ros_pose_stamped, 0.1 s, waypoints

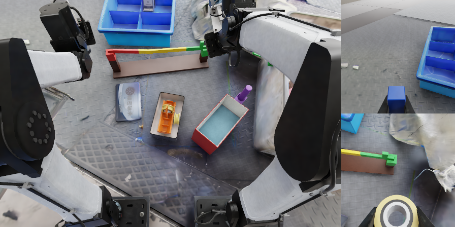R 477 -150 212, 57 -5 -82, 20 -96 20, 45. L 525 299 255, 88 37 -30, 35 -93 -13, 16. Camera 56 4 659, 39 0 -92, -1 -100 0
right_pose: {position: {x: 0.4772, y: -0.1501, z: 0.2116}, orientation: {x: 0.945, y: 0.126, z: 0.296, w: 0.064}}
right_gripper: {position: 0.0454}
left_pose: {position: {x: 0.5251, y: 0.2994, z: 0.2548}, orientation: {x: -0.798, y: -0.106, z: -0.572, w: 0.158}}
left_gripper: {position: 0.0159}

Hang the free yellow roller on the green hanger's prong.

right_pose: {position: {x: 0.4768, y: -0.1666, z: 0.2278}, orientation: {x: 0.923, y: 0.194, z: 0.306, w: 0.129}}
right_gripper: {position: 0.0306}
left_pose: {position: {x: 0.5229, y: 0.3282, z: 0.2462}, orientation: {x: -0.762, y: -0.206, z: -0.577, w: 0.212}}
left_gripper: {position: 0.0000}
